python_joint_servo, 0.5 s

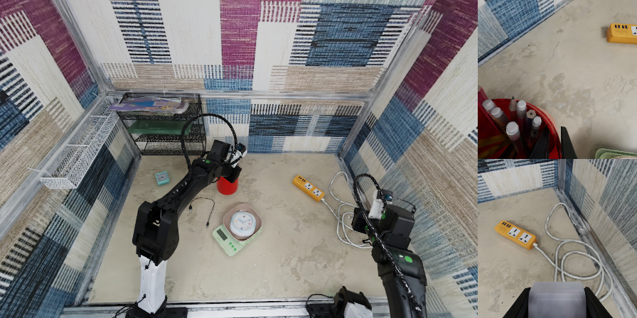R joints -18 42 46 -36 1 1, 257 -395 236, 79 -29 -54, -34 -94 0, 49. L joints -25 118 106 -34 14 14, 489 33 179, 49 -50 -71, -70 -71 1, 10. Camera -70 57 872, 67 -4 -74, -3 -100 2
right.servo_j([-0.319, 0.741, 0.805, -0.627, 0.016, 0.017])
right.gripper.move(0.049)
left.servo_j([-0.444, 2.058, 1.844, -0.601, 0.240, 0.242])
left.gripper.move(0.010)

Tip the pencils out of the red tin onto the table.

right.gripper.move(0.008)
left.servo_j([-0.353, 1.877, 1.589, -0.603, 0.397, 0.435])
left.gripper.move(0.000)
